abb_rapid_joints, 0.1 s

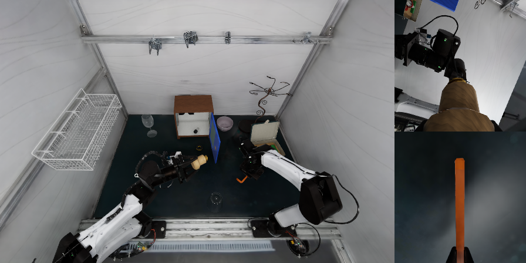R joints 23 86 58 -60 5 69, 239 -219 77, 7 -7 -99, -72 -69 0, 6. L joints -33 46 24 26 36 -114, 197 64 284, 36 -93 5, 34 18 92, 54. Camera -130 65 883, 64 -1 -77, -1 -100 1
T_ROB_R: MoveAbsJ [23.1,85.9,57.9,-60.5,5.0,69.0], vmax, fine, tool0;
T_ROB_R: g_MoveTo 6.3;
T_ROB_L: MoveAbsJ [-33.0,46.4,24.0,25.7,36.1,-114.1], vmax, fine, tool0;
T_ROB_L: g_MoveTo 53.7;

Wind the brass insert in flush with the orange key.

T_ROB_R: MoveAbsJ [24.9,77.5,59.8,-64.5,-1.5,36.4], vmax, fine, tool0;
T_ROB_R: g_MoveTo 0.0;
T_ROB_L: g_MoveTo 12.7;
